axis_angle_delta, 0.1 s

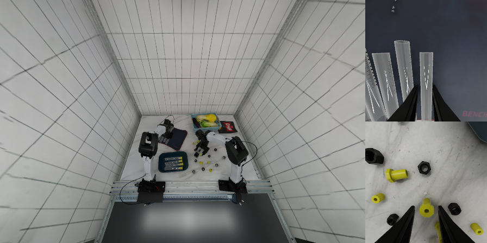R 254 -89 27, -21 16 -97, 64 77 -1, 44. L 431 205 19, 23 -10 -97, -38 -92 0, 24. Camera -126 69 923, 64 0 -76, -1 -100 0

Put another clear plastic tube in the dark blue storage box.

right position: 0.0 0.0 0.0; rotation: 0.57 -0.82 -0.03 0.1; gripper: 4.3
left position: -0.3 -0.1 -0.1; rotation: 0.15 0.50 -0.85 0.6; gripper: 2.4
